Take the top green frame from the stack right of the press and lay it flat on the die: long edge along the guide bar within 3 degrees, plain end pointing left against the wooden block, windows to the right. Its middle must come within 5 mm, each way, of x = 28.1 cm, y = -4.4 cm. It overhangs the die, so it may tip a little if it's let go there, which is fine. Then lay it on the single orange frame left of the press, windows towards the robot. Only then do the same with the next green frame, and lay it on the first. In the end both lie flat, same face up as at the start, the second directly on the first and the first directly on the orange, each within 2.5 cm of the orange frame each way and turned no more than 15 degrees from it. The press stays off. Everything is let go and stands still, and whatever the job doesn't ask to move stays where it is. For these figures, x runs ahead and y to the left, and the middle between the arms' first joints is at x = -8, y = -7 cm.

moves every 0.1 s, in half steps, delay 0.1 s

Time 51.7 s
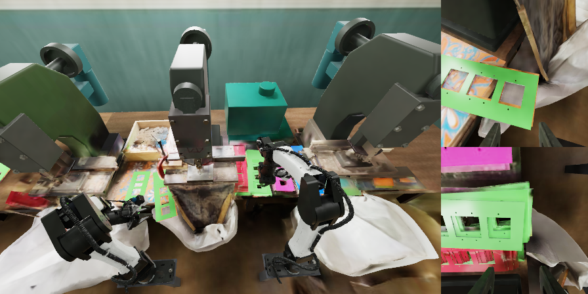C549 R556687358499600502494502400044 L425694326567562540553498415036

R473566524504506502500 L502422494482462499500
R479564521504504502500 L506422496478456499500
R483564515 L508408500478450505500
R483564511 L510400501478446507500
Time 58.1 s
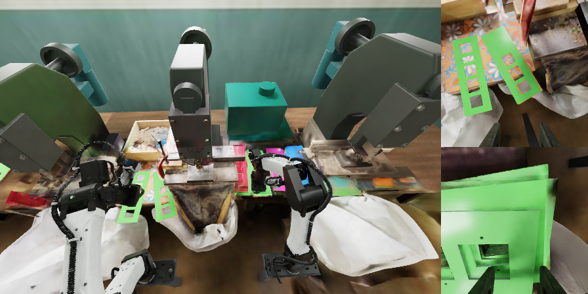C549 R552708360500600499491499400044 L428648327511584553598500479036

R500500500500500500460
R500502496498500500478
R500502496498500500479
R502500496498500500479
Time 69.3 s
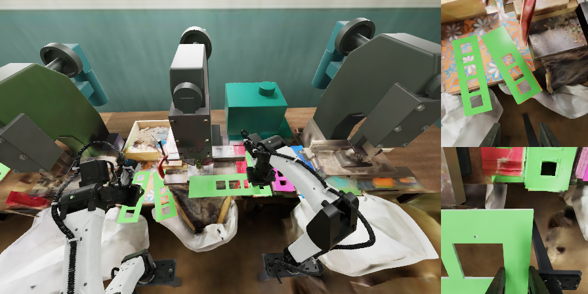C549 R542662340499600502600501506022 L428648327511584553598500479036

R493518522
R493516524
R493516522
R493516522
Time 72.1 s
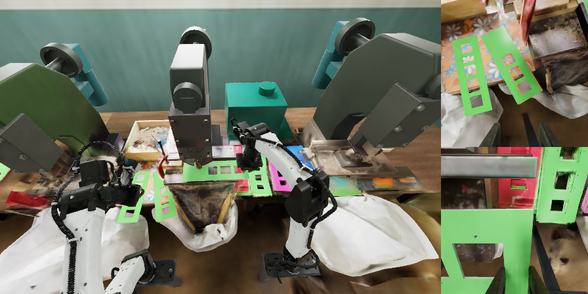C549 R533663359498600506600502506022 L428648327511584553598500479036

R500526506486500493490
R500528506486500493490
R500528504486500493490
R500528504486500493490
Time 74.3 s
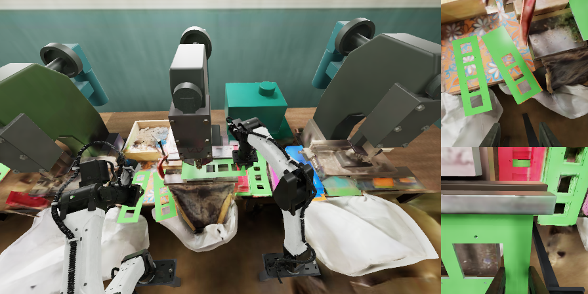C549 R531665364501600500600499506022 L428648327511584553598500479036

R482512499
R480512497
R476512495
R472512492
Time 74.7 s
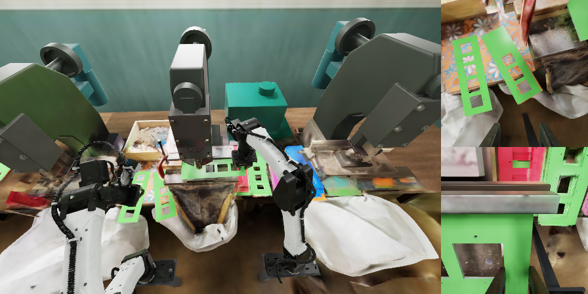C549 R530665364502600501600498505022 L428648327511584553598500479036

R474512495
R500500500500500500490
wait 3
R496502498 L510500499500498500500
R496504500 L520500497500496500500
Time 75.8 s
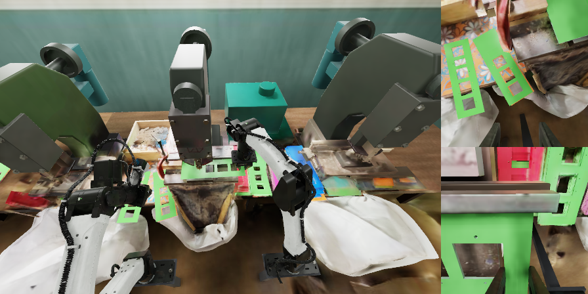C549 R530665363503600501600497504022 L437647326512584553597500477038

R496516500 L552506495502458498500
R496516500 L548506501502454500500
R496516500 L548506505504454500500
R496516500 L554502507506454502500
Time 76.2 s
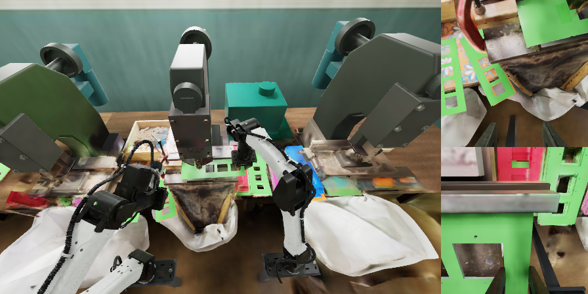C549 R530665363503600501600497504022 L452646323510583554598499483043

R496516500 L529498510506460500500
R496516500496500500507 L528490510510462501505
R496516500 L532490506510466501505
R496516500 L558490503508474502500
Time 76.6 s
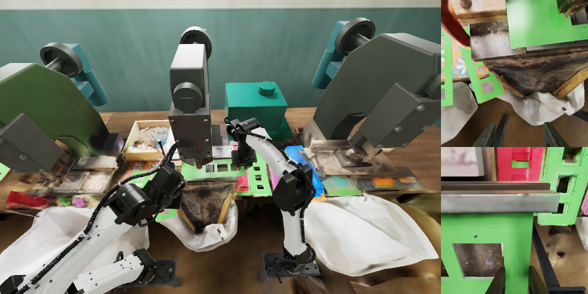C549 R530665363503600501600497504022 L463648324504584555600499494046

R496516500 L536498504506478504500
R498514500496500498514 L532502506506478504500
R498510502496500498514 L538500504506482504500
R500508500496500498509 L558500505506486504500
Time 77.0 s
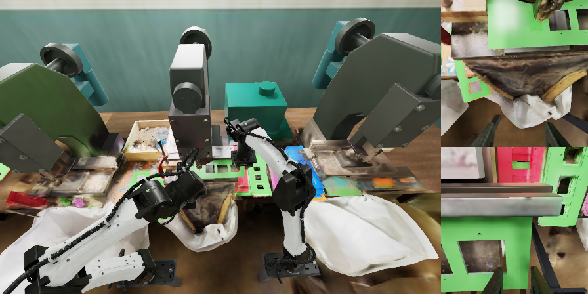C549 R529665364502600502600497505031 L474649324502583556600498500047

R502510496494500498500 L540502504504488506500
R504502494 L536504506506488506500
R506496492496500498500 L544500508506490504500
R507490490498500498500 L562502509506492506500
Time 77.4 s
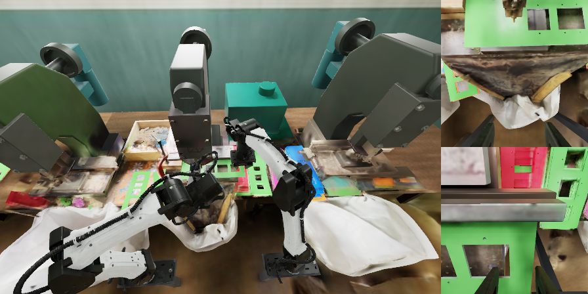C549 R529665365502600503600498505035 L485650325501583555600498502047

R507490490 L544504506506492506500
R515478487502500500500 L541506510506492508500
R523466483504500502500 L547502513508492506500
R531456480508500504500 L565502518508494506500
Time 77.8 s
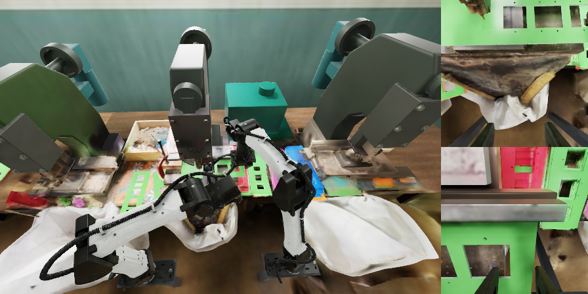C549 R529666365502600503600498505035 L496651325501583555600498503047

R529454484508500504500 L541506512506494508500
R549456481510500503500 L539506516508494508500
R571462482508500500500 L545502523510494509500
R589466477508500500500 L565502528512496509500
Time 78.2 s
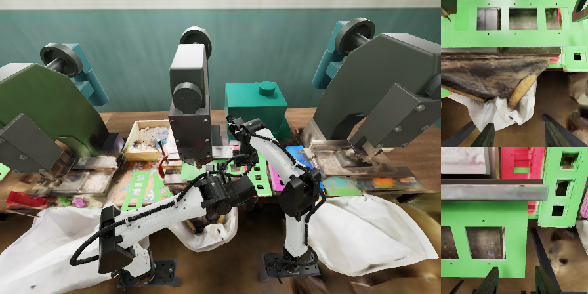C549 R532661362500600507600500505035 L507652327501583556600497503047

R597462479510498501500 L564510532511496511500
R597464477512496501500 L556512533511496511500
R597466477512496499500 L552510537511496511500
R571474482510494499500 L532504530511496511500
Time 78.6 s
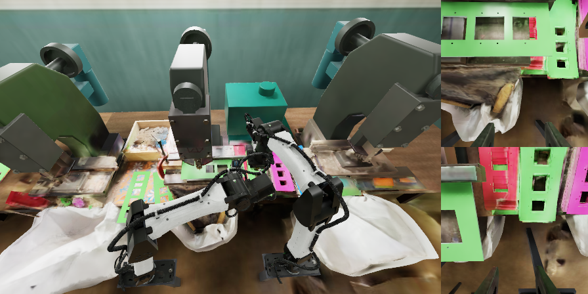C549 R546658359499599511600501502035 L521654332502581559600496503047

R569476482508494498500 L524506533511496513500
R575478482508492498500 L518510539511496513500
R593476477510494499500 L523512547513496513500
R573476480508496498500 L510514539511498515500
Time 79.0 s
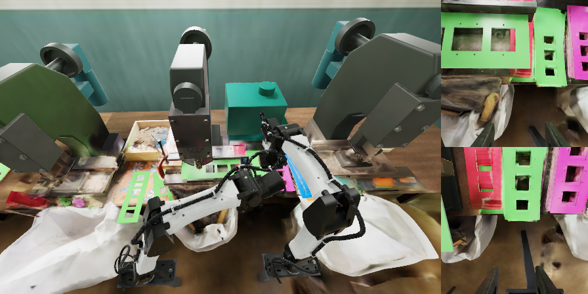C549 R557655357500599515600500502035 L529654337502579562600494504047

R567472478510492501500 L501516548511498513500
R569476478510492501500 L496514564513498511500
R580480474508492500500 L500510574518496507500
R571478478508494500500 L497514586520498505500
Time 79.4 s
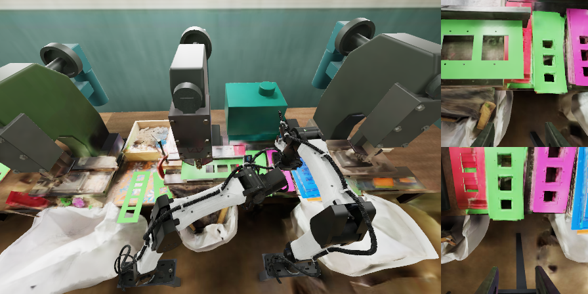C549 R569653355500598520600500502035 L531657342501577563600496504047

R549478483508492500500 L493516586520498505500
R531484484504490500500 L490516576518500505500
R519490487502492500500 L484524567514498509500
R511492489502494500500 L485528555511500511500
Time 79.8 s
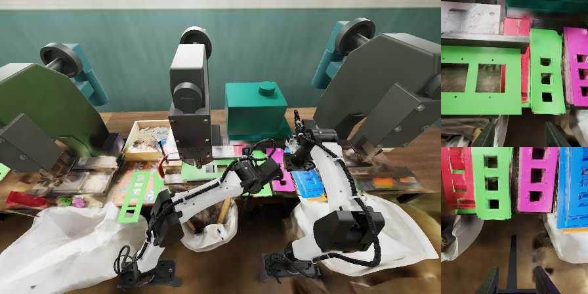C549 R577651353500597523600500502035 L531657353502573568600492505047

R505492488 L487524547512500509500
R505490488 L486530541509500511500
R505488490 L486526535507498510500
R505488490 L486522533507498510500
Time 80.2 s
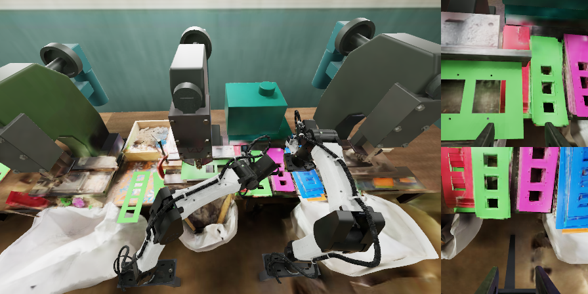C549 R578651353500597522600499504035 L531659358503571571600491504047

R505488490 L486524531507498510500
R505488490 L486528529505498510500
R505488490 L485534525503498512500
R505490490 L485534523503496512500
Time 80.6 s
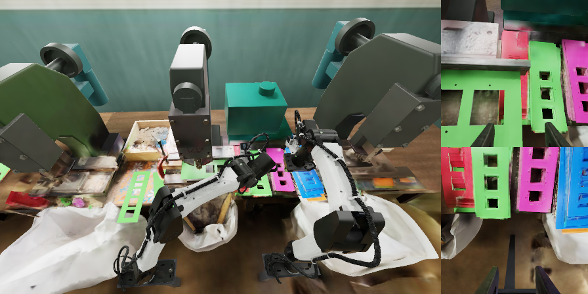C549 R578651353500597523600499504035 L531658361504569572599490504047

R505490490 L485536519501496512500
R504494492 L485536515501498512500
R502498494 L485534513501498512500
R502498494 L485530513501498512500
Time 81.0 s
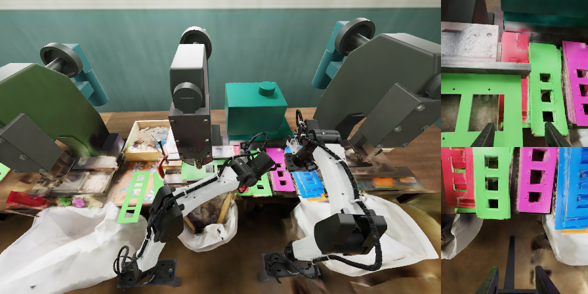C549 R578650353499597524600500505035 L531659363504569572599490504047

R502500494 L485526511501496512500
R502500494 L485526511501496512500
R502500494 L485526511501496512500
R502500494 L485524511501496512500
R504500494 L485524511501496510500
R502498494 L485524511501496510500
R502498494 L485524511501496510500
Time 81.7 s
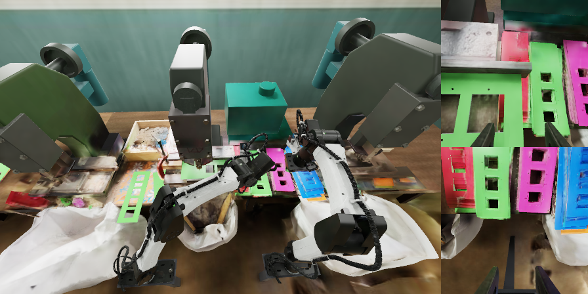C549 R578650353499597524600500505036 L531660363504569572599491504047

R500500494 L485522511501496510500
R500500494 L485522511501496510500
R500500494 L485522509501498510500
R500500494 L487520509501498510500
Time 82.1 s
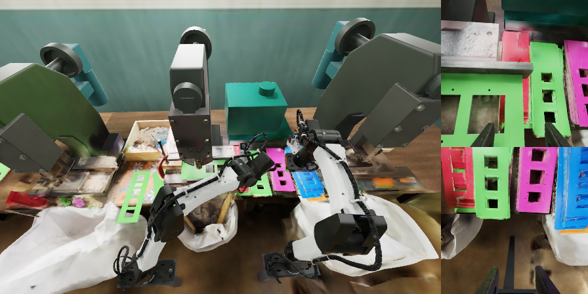C549 R578650353499597524600500505036 L530660363503569572599491504047

R500500494 L488520507501498510500
R500500494 L488518507501498510500
R500500494 L488518507501498510500
R500500496 L488518507501496510500
R500502496 L488518507501496510500
R500502496 L488518507502496508500
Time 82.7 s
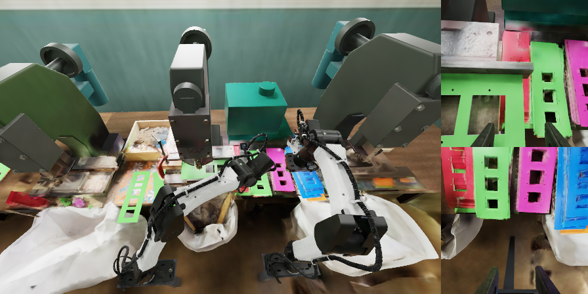C549 R579650352499597525600500505036 L530661363503569572600491504047

R500502496 L488516507502498508500
R498502496 L488514507502498508500
R498502496 L488514507502498508500
R498500496 L488514507502498508500
L488514507502498508500
L488514507502498508500
L490512505502498508500
L494512506506498506500
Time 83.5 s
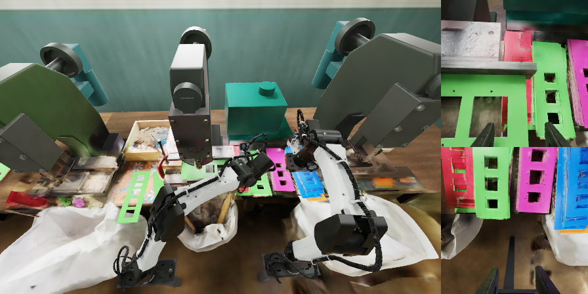C549 R579650352499597525600500505036 L529662364502569572600493504047

L498512506508498506500
L499514510516500507500
L503510512522500507500
L505510510520502505500
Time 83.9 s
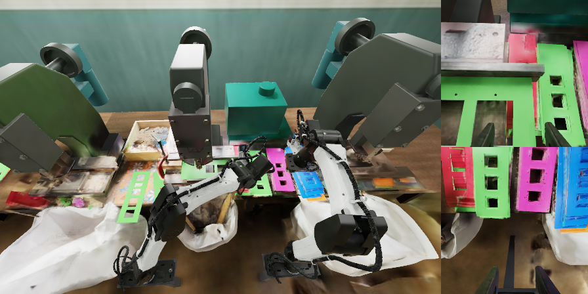C549 R579650352499597524600500505036 L528665365498566575600498505047

L510496509518502501500
L512490507512502499500
L512490503508502498500
L510496499
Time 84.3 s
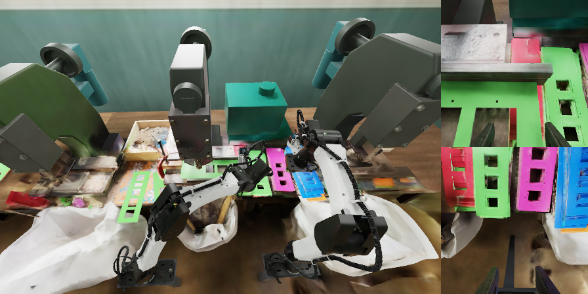C549 R579650352499597524600500505036 L527668367496561579600500505047

L510504497502500500500
L508508494
L508508494500500502500
L508506494
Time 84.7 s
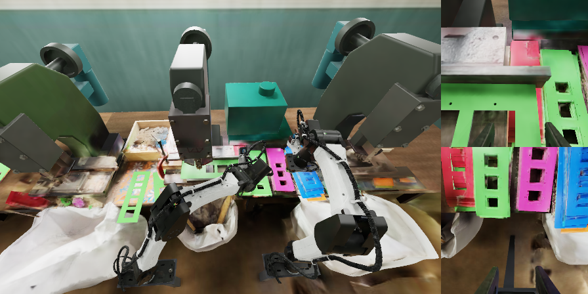C549 R579650352499597524600500505036 L528668368496561580600500505047

L508504494
L508500494
L508500494
L508500494
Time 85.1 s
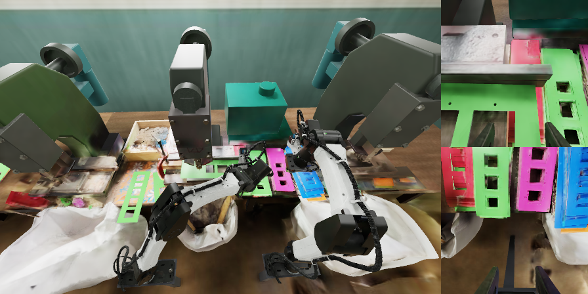C549 R579650352499597524600500505036 L528669368495561579600501505047

L508500494
L508500494
L508500494
L508498494
L508498494
L506496496
L504494498
L504494498
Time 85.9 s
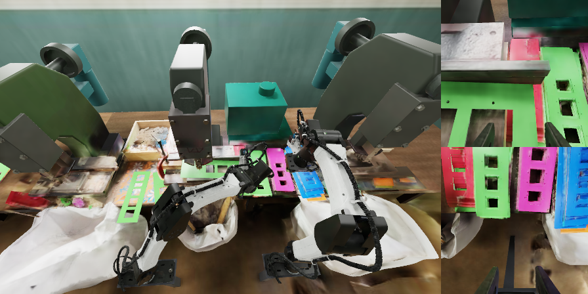C549 R579649352499597524600500505036 L528669367495561579600502504047

L504494498
L504494498
L504494498
L504494498
L502494500
L500494500
L500494500
L500496500
L500496500
L500496500
L500496500
L498496500
L498496500500500500460
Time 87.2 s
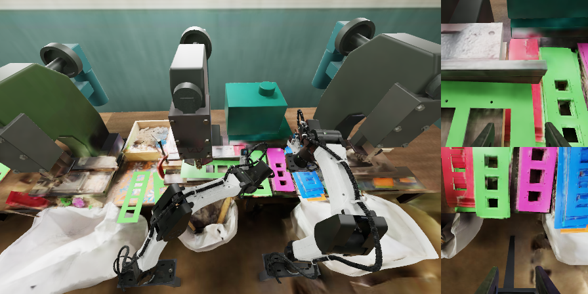C549 R579649352499597524600500505036 L529669367496560580600501504047

L500496500500500500460
L498496500500500500473
L498496500500500500479
L498496500500500500479
